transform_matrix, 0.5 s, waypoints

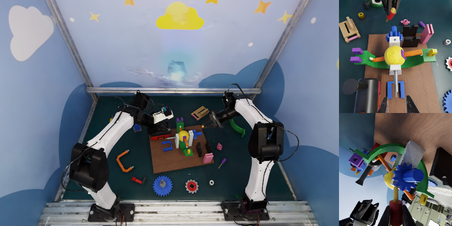R 376 -140 160, -9 78 -62, -77 -45 -45, 15. L 334 68 204, 12 -72 -68, -99 -16 0, 23. Camera -132 60 879, 64 -2 -77, -1 -100 2
right matrix: 0.630 -0.771 -0.092 0.376 -0.435 -0.449 0.781 -0.140 -0.643 -0.452 -0.618 0.160; gripper: 0.015
left matrix: 0.111 -0.986 0.120 0.334 -0.674 -0.164 -0.720 0.068 0.730 -0.001 -0.683 0.204; gripper: 0.023

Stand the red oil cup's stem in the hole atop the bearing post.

right matrix: 0.121 -0.982 -0.146 0.363 -0.496 -0.188 0.848 -0.085 -0.860 -0.031 -0.509 0.179; gripper: 0.000
left matrix: 0.110 -0.987 0.120 0.334 -0.677 -0.163 -0.717 0.068 0.727 -0.003 -0.686 0.204
